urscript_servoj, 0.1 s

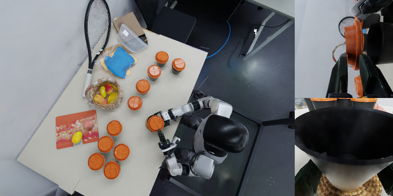R joints -16 -24 36 -12 21 8 6, 272 29 35, 66 73 -19, 74 -68 -3, 68. L joints 4 8 23 -30 53 -60 -24, 229 62 132, 71 -71 6, 5 -3 -100, 14. Camera 277 126 955, 11 -24 -96, -91 -41 0
servoj([-0.2734, -0.4175, 0.6333, -0.2037, 0.3744, 0.1364, 0.1037]) # right
rq_move(44) # right
servoj([0.0774, 0.1319, 0.4085, -0.5149, 0.9173, -1.0451, -0.4158]) # left
rq_move(211) # left

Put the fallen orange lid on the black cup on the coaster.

servoj([-0.2802, -0.4246, 0.6188, -0.2063, 0.3879, 0.1450, 0.1084]) # right
rq_move(71) # right
servoj([0.0722, 0.1206, 0.3893, -0.5502, 0.9117, -0.9982, -0.4753]) # left
rq_move(255) # left
